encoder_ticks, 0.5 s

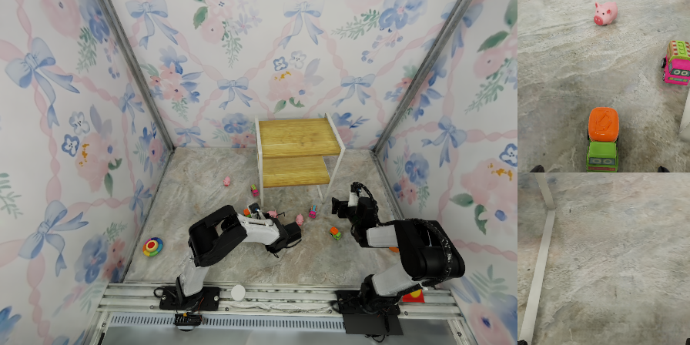R joints 0 90 20 43 -2 1, 377 -298 62, 89 4 -45, 3 -100 -3, 93. L joints -62 114 64 -44 -64 -97, 284 99 61, 76 47 -45, 53 -85 2, 65. Camera -127 61 869, 63 2 -78, 2 -100 -1
2052,3071,2280,2542,2029,2056,93,1345,3350,2776,1545,1322,944,65

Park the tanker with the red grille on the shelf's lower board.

2052,3071,2280,2542,2029,2056,93,1333,3362,2793,1511,1320,917,66
